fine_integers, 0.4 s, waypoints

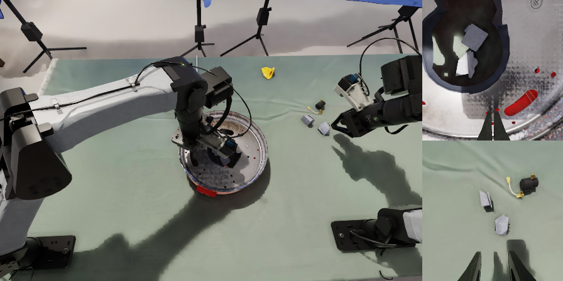R 284 -383 89, 36 16 -92, 41 -91 1, 33. L 243 22 60, -7 -7 -100, -85 52 2, 4. Camera -9 12 589, 45 -5 -89, -5 -100 3
28354,-38336,8896,-29343,-6397,-6103,3254,24283,2214,6033,14922,-26571,509,420

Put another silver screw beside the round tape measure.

25845,-26855,12793,-28459,-8001,-6461,3296,26802,6869,11430,17110,-25255,1287,0
